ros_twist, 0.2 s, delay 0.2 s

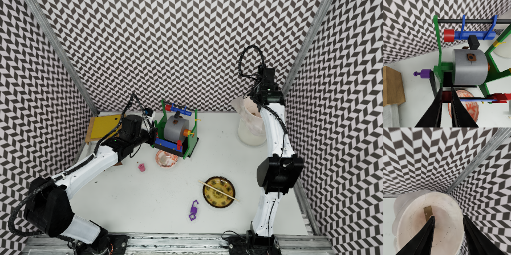R 556 -392 337, 75 -43 -50, -21 -88 43, 50. L 430 118 216, 78 -31 -55, -37 -93 0, 15. Camera -103 -68 887, 63 2 -78, 1 -100 -1

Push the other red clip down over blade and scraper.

right_twist: {linear: {x: 0.000, y: 0.000, z: 0.000}, angular: {x: 0.00, y: 0.00, z: 0.00}}
right_gripper: {position: 0.051}
left_twist: {linear: {x: 0.000, y: 0.000, z: 0.000}, angular: {x: 0.00, y: 0.00, z: 0.00}}
left_gripper: {position: 0.000}
